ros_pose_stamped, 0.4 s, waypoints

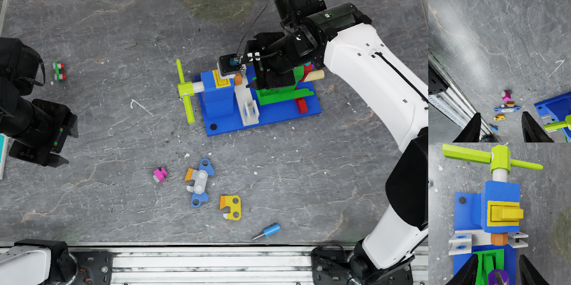R 376 -75 149, 16 48 -86, 93 21 29, 47. L 211 264 174, 0 -16 -99, 96 -28 4, 47. Camera 3 6 815, 32 -1 -95, -1 -100 1
right_pose: {position: {x: 0.3755, y: -0.0754, z: 0.1494}, orientation: {x: -0.575, y: -0.775, z: -0.249, w: 0.084}}
right_gripper: {position: 0.0469}
left_pose: {position: {x: 0.2107, y: 0.2645, z: 0.1740}, orientation: {x: 0.798, y: 0.598, z: -0.048, w: 0.063}}
left_gripper: {position: 0.0468}

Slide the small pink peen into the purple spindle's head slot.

right_pose: {position: {x: 0.3420, y: -0.0402, z: 0.1773}, orientation: {x: -0.550, y: -0.796, z: -0.226, w: 0.113}}
right_gripper: {position: 0.0473}
left_pose: {position: {x: 0.2106, y: 0.2645, z: 0.1739}, orientation: {x: 0.798, y: 0.598, z: -0.048, w: 0.063}}
left_gripper: {position: 0.0472}
